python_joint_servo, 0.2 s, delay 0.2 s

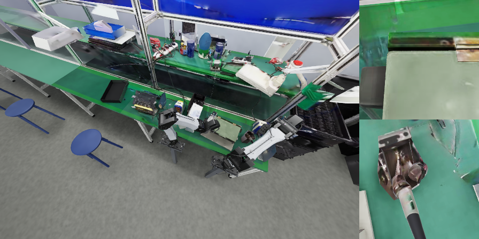R joints -35 68 86 -82 -7 -14, 210 -355 287, 44 -15 -89, -34 -94 0, 60. L joints -61 79 42 -8 -41 -34, 264 -19 142, 83 -15 -53, -17 -98 1, 46. Camera -297 22 956, 49 22 -84, 40 -92 -1
right.servo_j([-0.619, 1.189, 1.509, -1.430, -0.123, -0.252])
right.gripper.move(0.060)
left.servo_j([-1.070, 1.376, 0.741, -0.147, -0.714, -0.600])
left.gripper.move(0.046)

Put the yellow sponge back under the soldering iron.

left.servo_j([-1.145, 1.495, 0.807, -0.065, -0.698, -0.565])
left.gripper.move(0.041)
